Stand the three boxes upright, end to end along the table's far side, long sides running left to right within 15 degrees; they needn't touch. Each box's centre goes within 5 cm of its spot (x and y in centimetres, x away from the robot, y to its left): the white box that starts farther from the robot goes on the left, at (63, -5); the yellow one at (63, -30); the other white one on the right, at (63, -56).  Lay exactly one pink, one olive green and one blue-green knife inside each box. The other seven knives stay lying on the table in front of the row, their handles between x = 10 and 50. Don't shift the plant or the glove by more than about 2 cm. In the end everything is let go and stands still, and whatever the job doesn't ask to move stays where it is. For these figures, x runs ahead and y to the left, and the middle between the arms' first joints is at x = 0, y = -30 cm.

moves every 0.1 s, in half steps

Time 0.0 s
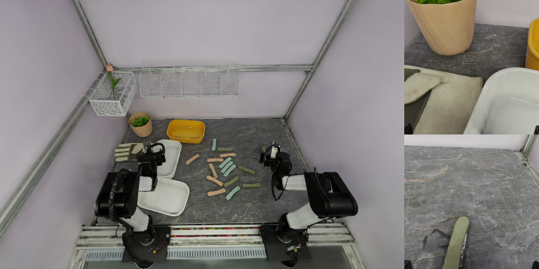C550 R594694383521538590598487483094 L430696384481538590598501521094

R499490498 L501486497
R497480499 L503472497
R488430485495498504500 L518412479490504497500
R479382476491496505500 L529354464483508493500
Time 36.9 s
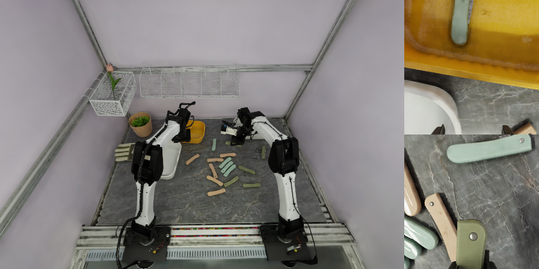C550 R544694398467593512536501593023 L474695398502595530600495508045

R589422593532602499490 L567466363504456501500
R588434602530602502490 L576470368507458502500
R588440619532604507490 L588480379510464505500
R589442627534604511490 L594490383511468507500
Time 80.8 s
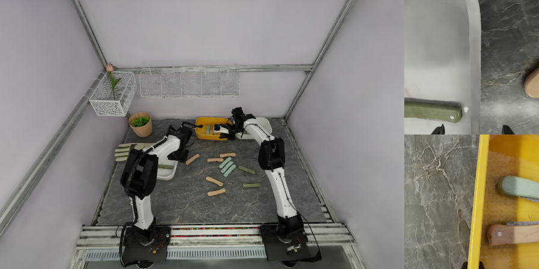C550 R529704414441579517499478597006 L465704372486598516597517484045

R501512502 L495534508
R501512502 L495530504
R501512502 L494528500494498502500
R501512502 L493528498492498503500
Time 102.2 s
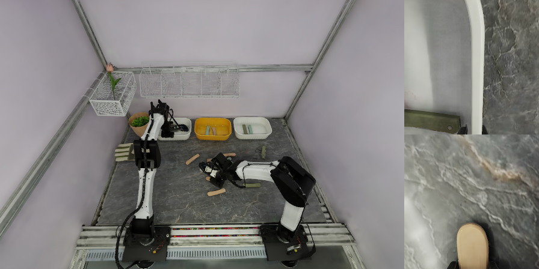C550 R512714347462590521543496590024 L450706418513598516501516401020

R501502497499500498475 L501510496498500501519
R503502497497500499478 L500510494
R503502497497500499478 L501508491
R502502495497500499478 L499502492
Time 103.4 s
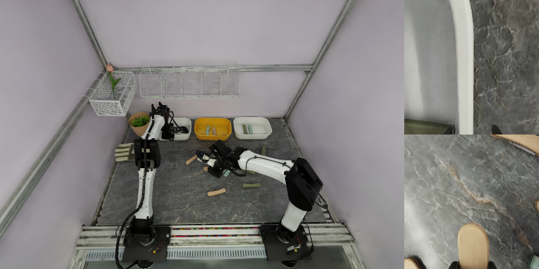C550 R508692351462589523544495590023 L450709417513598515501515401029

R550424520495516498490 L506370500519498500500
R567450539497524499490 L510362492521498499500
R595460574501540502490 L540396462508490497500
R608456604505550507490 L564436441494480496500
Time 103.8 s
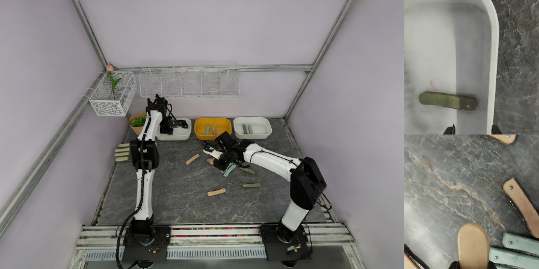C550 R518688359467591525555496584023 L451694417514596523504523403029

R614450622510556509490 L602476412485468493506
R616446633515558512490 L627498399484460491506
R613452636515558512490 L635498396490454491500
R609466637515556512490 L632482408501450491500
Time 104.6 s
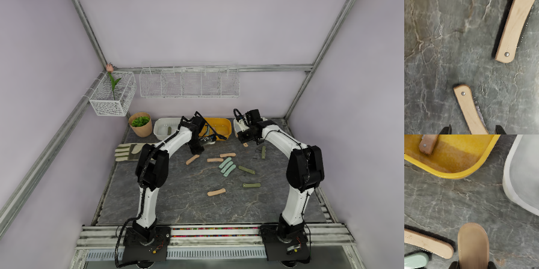C550 R554685403485587548591494540023 L497698381517597514533508406035

R614478644518546508490 L626488420507446478500
R613482642518544508490 L628488420506446476500
R616488639518542508490 L626486420506446475500
R617490636517542507490 L630484423505446473500
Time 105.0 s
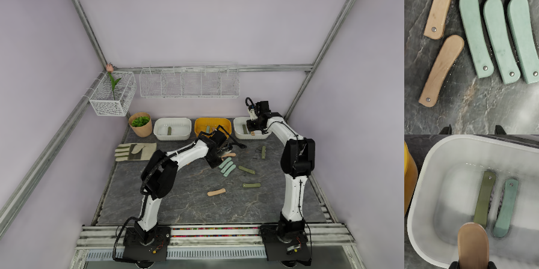C550 R572686427494582556598494519023 L520701364523596517549503413035

R605492620515536505490 L614482433503450473500
R594494602511532507490 L599484443503452473500
R562494560506522504490 L561488469501460480500
R541492530502516506490 L531492491502466489500
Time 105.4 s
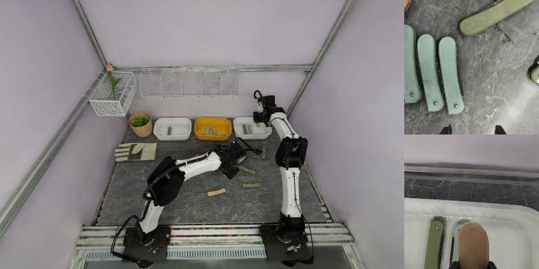C550 R585687445501578562600495505023 L537699352531593519560496420035

R520490503499510503490 L505496509502474495500
R511484500501506504490 L497498514504482499500
R506482500501506504490 L497500514506488500500
R506484500503504503490 L498500511507492502500
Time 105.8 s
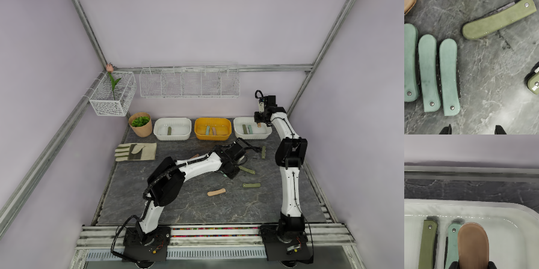C550 R587688445503579561600495502023 L539699352532592521566493425035

R507482502 L495500510505492502500
R505484502 L493500509506492504500
R507484502 L493500509506494504500
R507484502 L495500508506494504500
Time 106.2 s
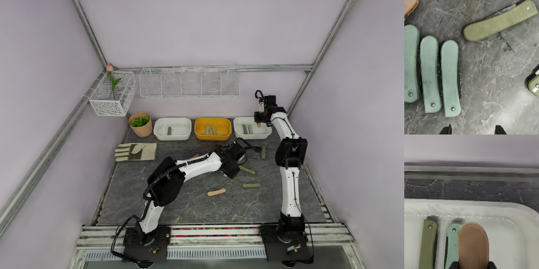C550 R587688445503579561600495502023 L539699352533592521567494426035

R505484502 L495500508505494502500
R505484502 L495502508505494502500
R505484502 L493500509505494502500
R507484502 L495502508505494502500
R507484502 L495502508506494504500
R505484502 L494502506506494504500
R505484502 L493502509504494505500
R507484502 L493502509503494503500
R507484502 L493502509503494503500
R507484502 L494502506503494503500
R505484502 L496502506503494503500
R505484502 L496502506503494503500
R505484502 L496502506503494503500
R505484502 L494502506503494503500
R505484502 L494502506503496503500
R503484501 L494502506503496503500
R503484501 L496502506503496503500
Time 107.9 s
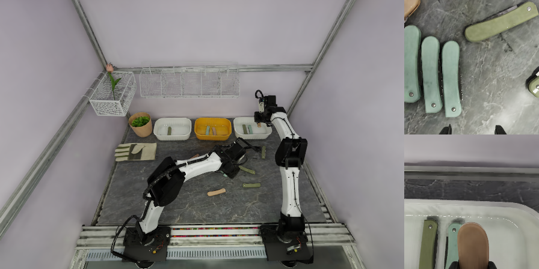C550 R587688445503579561600496502023 L539699352532592522567494426035

R503494501501502502490 L496510512504496505471
R505504502 L495518521504496505471
R507524502496504501490 L498536535502494506486
R507546502494504500490 L501546549502494506500
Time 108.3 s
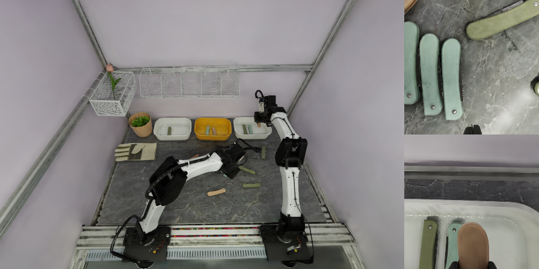C550 R587688445503579561600496501023 L539701353531593521568494427002

R507568502490504502490 L504550558502494506500
R509582501490502502490 L508548559
R511584500492502501490 L513540548
R513578502494502500490 L516536539
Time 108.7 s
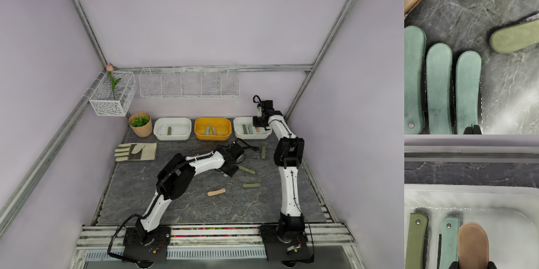C550 R588701444503583555600496501023 L539712360527594520570495429002

R513560506 L515526529
R512548510 L513518525
R511536507 L510508522
R510528509 L507500521
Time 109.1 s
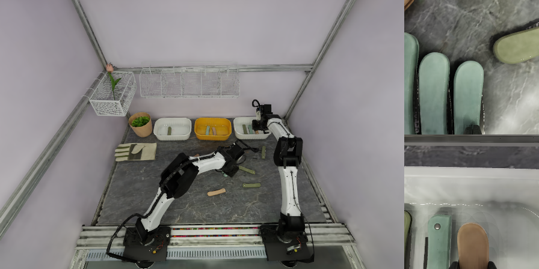C550 R589708444503584554600496501023 L540715361528594521570495428002

R509520507 L505500519
R507514508 L504500516
R506512504 L502498516
R505512502 L501498515
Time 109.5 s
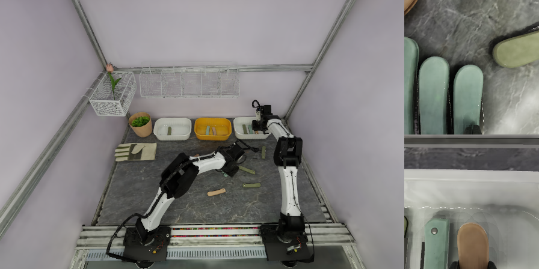C550 R589708445503583555600496500023 L541715362528594521570495428002

R506512500 L501500515
R506512500 L501500515
R506510500 L501500515
R507508502 L501500515
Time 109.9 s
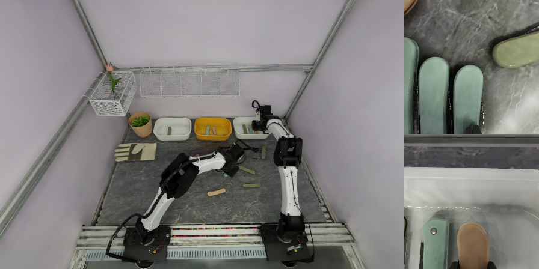C550 R589709444503583555600496500023 L541715362528594521570495428002

R507508502 L501498515
R507508502 L501498515
R505508502 L501498515
R505508502 L501500515
R504508501 L501500515
R504506501 L500500511
R503504501 L499500509
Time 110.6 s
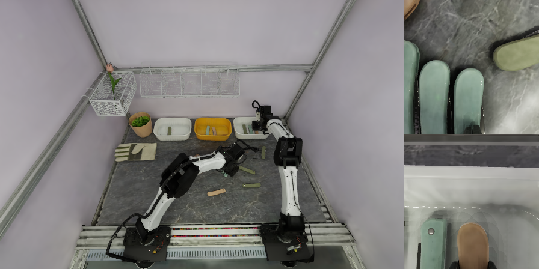C550 R589709445503583555600496500023 L541715362528594521570495428002

R503504501 L499500509
R503504501 L499500509
R503504501 L499500509
R503504501 L499500509
R503504501 L498500507
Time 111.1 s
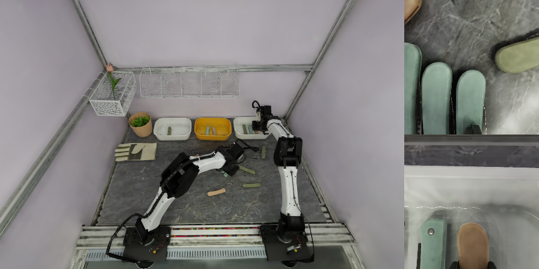C550 R589710445503583555600496500023 L541715363528593522569496428002

R503504501 L499500504
R503504501
hold
hold
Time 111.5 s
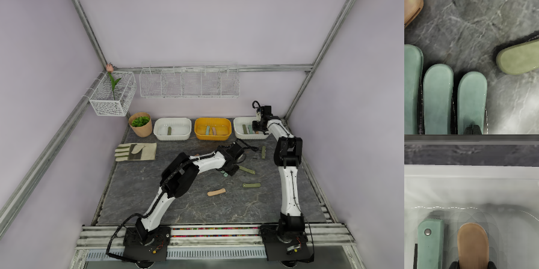C550 R590710445504583555600496500023 L541715363528593522569496428002

hold
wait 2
L500502500
L500506500
L500510500
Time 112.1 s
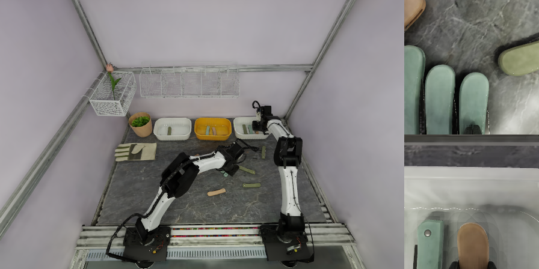C550 R590710445504583555600496500023 L541715364528593523570496428002

L499512498
L499514496
L497516497
L496518495
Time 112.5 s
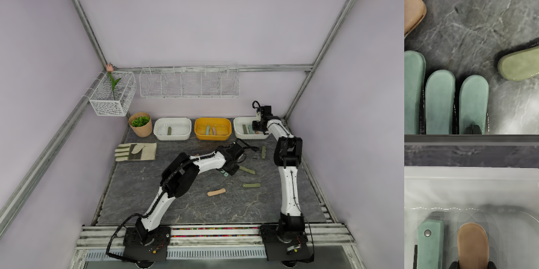C550 R590710445504583555600496500023 L542715365529593524570496428002

L497520486
L498522482
L501526472495500504500
L500528466495500504500
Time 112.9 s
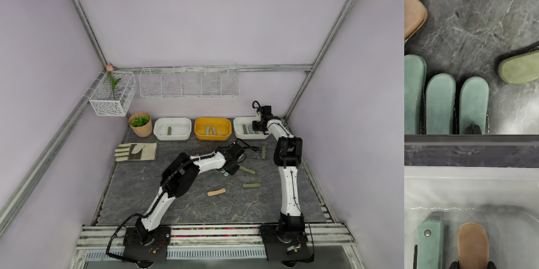C550 R590710445504583555600496500023 L542715365530592525570497428002

L497530467493498505500
L496532461493498505500
L495534457491498505500
L494534453489500506500
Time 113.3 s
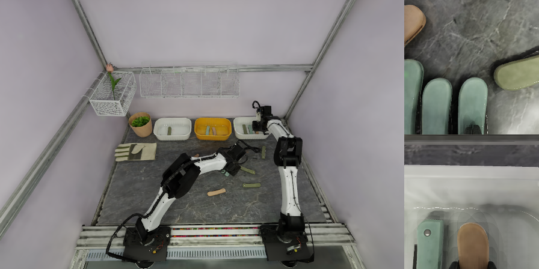C550 R590710445504583555600496500023 L544715365530591528571498429002

L491536452488500507500
L489538446486502507500
L490538442486502507500
L488538443484502508500
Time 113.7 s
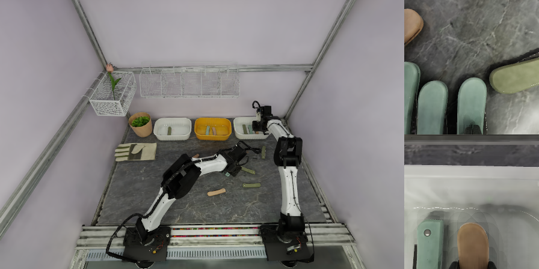C550 R590710445504583555600496500023 L545715365531590530571499430002

L486538443484504508500
L482538445483504511500
L480538445483504511500
L480538445483504511500
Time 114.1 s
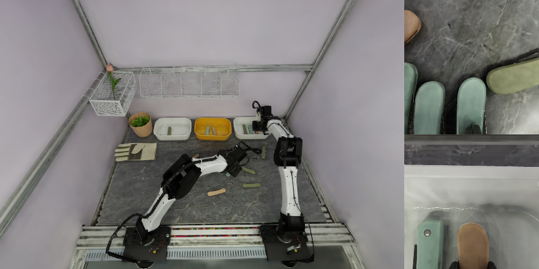C550 R590710445504583555600496500023 L545715365531590531572499430002

L480540445483504511500
L480540445481504511500
L500500500500500500500
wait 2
L504502492
L504502492
L504502492
L502502495
L501502496
L501502496
L501502496
L501502496
L501502496
L501502496
hold
L499498496
L496494495
L491478488494502502500
L484464480492502503500
L478448474489502504533
L475434471489502504533
L479432478492502501519
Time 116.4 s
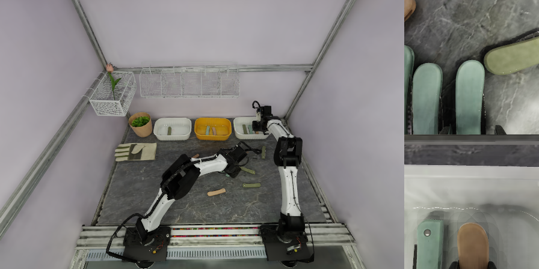C550 R590710445504583555600496500023 L543714361527593525571498429035

L487432488
L494440494
L497450497
L499456498
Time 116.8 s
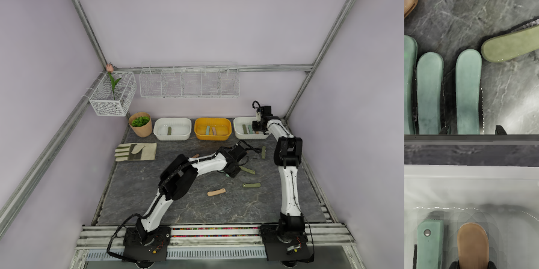C550 R590710445504583555600496500023 L541712360527593523570497429035

L500454500504500494500
L501454502504500494500
L501454504504498492500
L501454504504498492500
L501454504504498492500
L501454504504500492500
L501454504504500492500
L503454503504500494500
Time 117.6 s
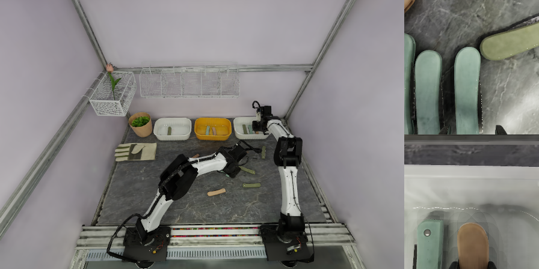C550 R590710445504583555600496500023 L541712359527594522570497429035

L503454503506500494500
L503454503506498494500
L501454504506498494500
L500454506506498494500
L501456504504498492500
L501454504504498492500
L501454504504498492500
L501456504506498494500
L501454504506498494500
L501454504506498494500
L501454504504498492500
L501454504504498492500
L502454506504498492500
L501456504506498494500
L503460508506498494500
L503466509506498494500
L506470511505498492500
L509474512505500492500
L509480514504500492500
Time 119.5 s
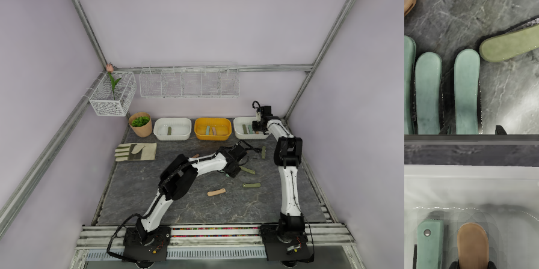C550 R590710445504583555600496500023 L542711359528593523570497429035

L509486512504500494500
L510492511504500494500
L511498513505500496500
L511502513
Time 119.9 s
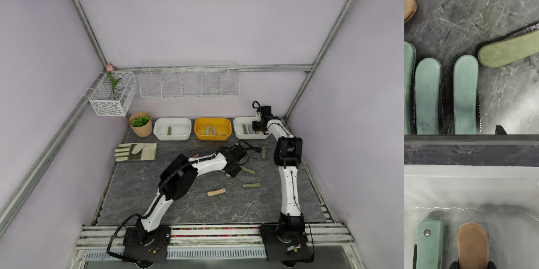C550 R590710445504583555600496500023 L543711360529593524570496429035

L509508512
L509510512
L509508512
L509506514
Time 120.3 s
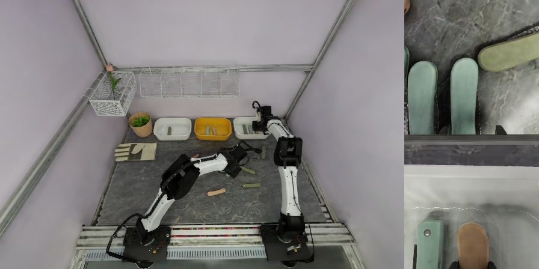C550 R590710445504583555600496500023 L543714360528593523570496429035

L512506515
L510504516
L510506516
L507506514
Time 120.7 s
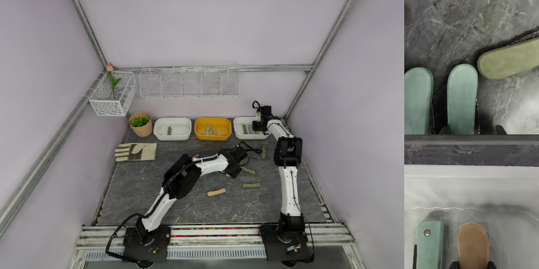C550 R590710445504583555600496500023 L545717361529593523570496429035

L507506514
L508506516
L508506516
L508504516
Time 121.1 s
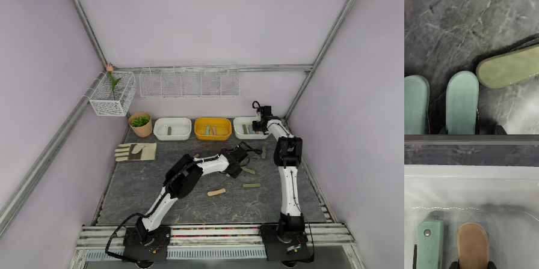C550 R590710445504583555600496500023 L546718362529593524570496429035

L502504512
L500504511
L499506509
L496504508
L496504508
L496504508
L496506508
L496504508
L496506508
L496504508
L496504508
L496506508
L496504508
L496504508
L496504508
L496506508
L496504508
L496504508
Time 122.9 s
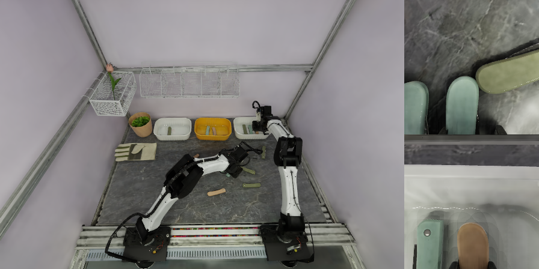C550 R590710445504583555600496500023 L547718363530592525570496428035

L496506506
L496506506
L496506506
L496504506
L496506506
L496504506
L496506506
R500500500500502500514 L495504504498498501464
R500498500500502500514 L495506504498498501464
R500500500500502500513 L496506501498498501478
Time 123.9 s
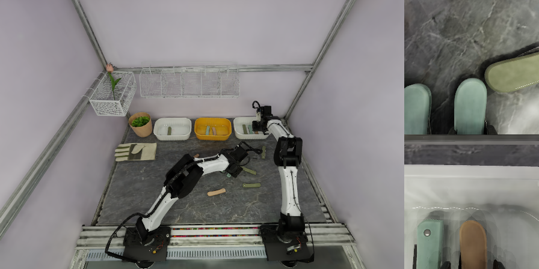C550 R590710445504583555600496500035 L546718363530592525570496429023

L496504501498500501478
L496504501498500501478
L496506501
R500488500 L494496500
R500476500 L493488498
R500440500503500501500 L487456494
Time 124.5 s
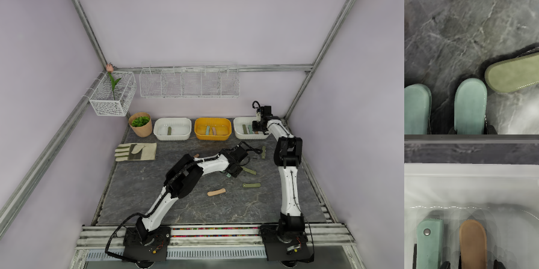C550 R590710444504584555600496500035 L546718363530592525570496429023

R500402500 L481426490
R499372492504502501500 L461404499500496500490
R501358478 L447382513503490497490
R504390428494512502500 L422378549509480490490
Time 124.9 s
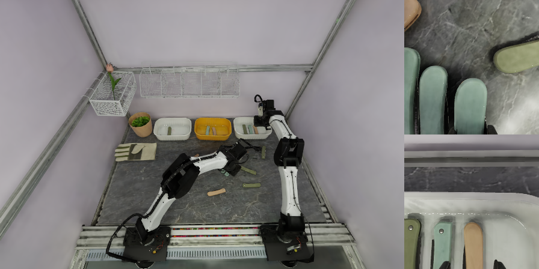C550 R590698444503583556600497499035 L542711364528593524572496430023

R506402387488518502500 L397392575510472488490
R511418347488526502510 L374420592511466490490
R515424341494532502510 L363438598511464490490
R517456341496536501506 L368444599513464489490
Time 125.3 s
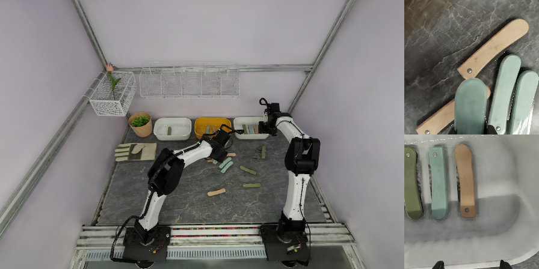C550 R591692419507590543599498488045 L522703380526591532583496445023

R516478350499536498500 L375436601517464488490
R513500372501532497500 L378430604521464486490
R511508390503528497500 L379430605523464487490
R509494437509522497500 L377432606524466489490
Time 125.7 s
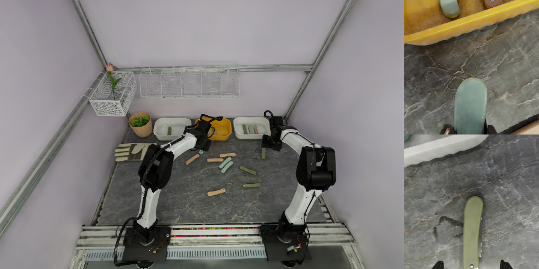C550 R593697395513593534596496474045 L501700397521589541593495464023

R506484470511516496500 L377434608524466489490
R504470501513510495500 L379434614526466490490
R503468508513504495500 L380438620527468492490
R502468506511502496500 L380458620525468493490
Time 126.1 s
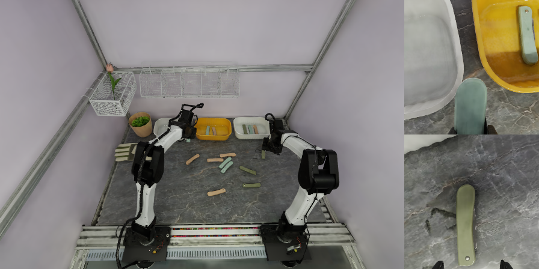C550 R593698393515592535595496469045 L483693412516584552598494480023

R501470502509502497500 L378478614520470497490
R501470502508502497500 L391486599516474498490
R501470502508500497500 L405482590516478498490
R501470502507500495500 L440474562515486499490
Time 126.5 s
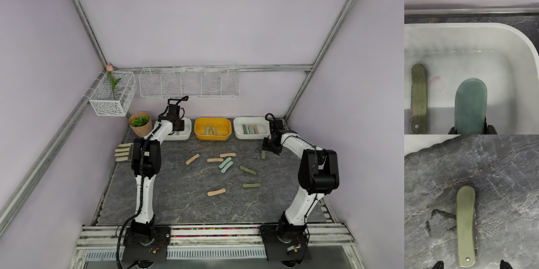C550 R594698393515592536595496469045 L462695431507580560600494496023

R501470502507500495500 L466472540513492500490
R503470501507500495500 L489472521511496500490
R501470502508500497500 L498476513509498501490
R501470502508500497500 L500478511508498499490
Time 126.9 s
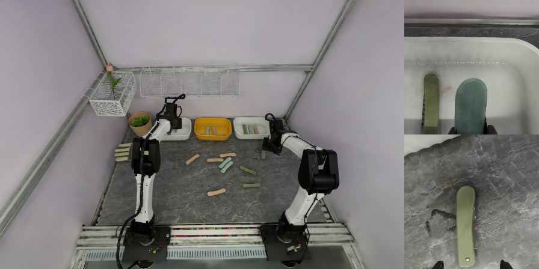C550 R594698393516592536595496468045 L459694433506579561600494498023

R501470502508500497500 L500478511508498499490
R501470502508500497500 L500478511508498499490
R501470502508500497500 L500478511508498499490
R500472500507500495500 L500478511508498499490
R500482500 L500480511506498500490
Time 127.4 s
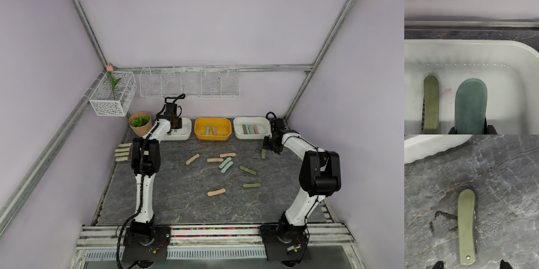C550 R594694394516591539595497468045 L460693434506578562600493498023

R499494498 L499482509506500500490
R501504497 L498484505
R501504497 L499492503
R501504497 L498494501
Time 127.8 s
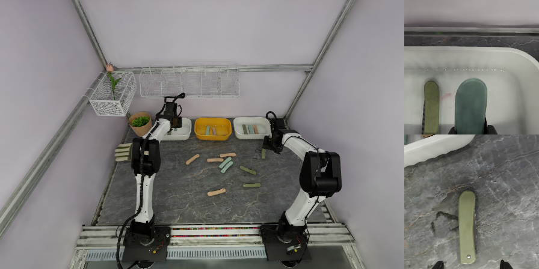C550 R593693394517590539595496468045 L460692435506577564600493498023

R501504497 L497494499
R501504497 L499494498
R501504497 L497494499
R501504497 L497494499
R501504497 L499494498
R501504497 L499494498
R499504498 L497494499
R499504498 L497494499
R499504498 L499494498
R499504498 L499494498
R499504498 L497494499
R499504498 L497494499
R499504498 L497494499
R499514504 L499504503496498501490
R500524511 L500514506492498503490
R500546523498498501500 L501536515484498504490
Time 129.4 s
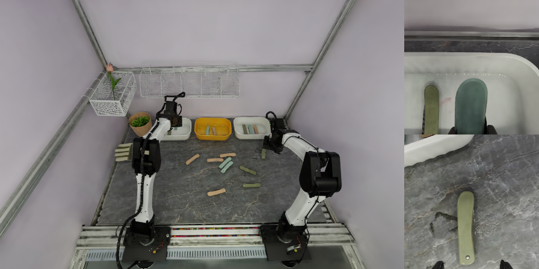C550 R594694394517590539595496468045 L460691436506576564600493498023

R500566536 L500562513474500505490
R503580544 L501584508468500505490
R505578549503496501500 L502598499463500505490
R505562549505496502500 L501596491467500503490
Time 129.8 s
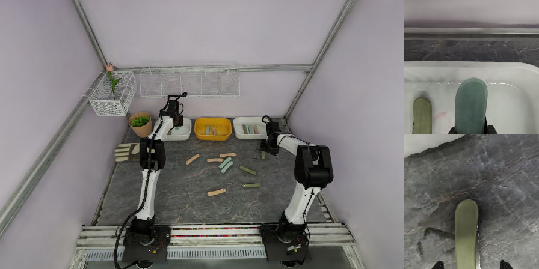C550 R594707397518592536595494469045 L460701443505582558600495499023

R505552549507498502500 L500588487472500504490
R506538545507498502500 L500576481477500502490
R505526543510498503500 L501562485484500502490
R505510538510498503500 L502546487487500500490
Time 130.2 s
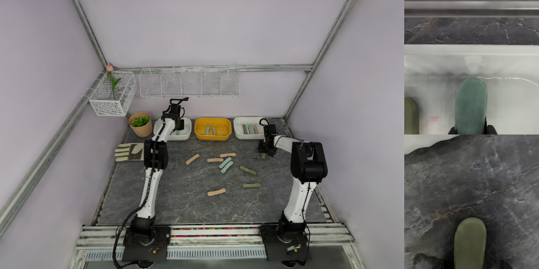C550 R594714400518592535595493469045 L460711443504586551600496499023

R505504532510498503500 L503536490492500501490
R503504526505498502500 L503524490494500500490
R504504522 L503518490494500500490
R503504520 L501516491
